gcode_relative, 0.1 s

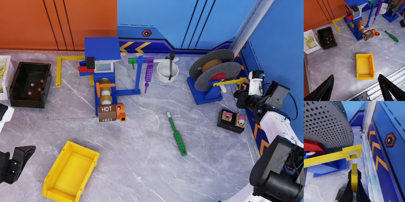R 457 -509 127, 78 -6 -62, -8 -100 0, 7. L 197 220 340, 62 -29 -73, -43 -90 0, 86. Camera 6 2 847, 50 -16 -85, -9 -99 14

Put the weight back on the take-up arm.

T1 G91 G1 X3.2 Y-0.5 Z0.1 A0.0 B0.0 C0.0 S0.0
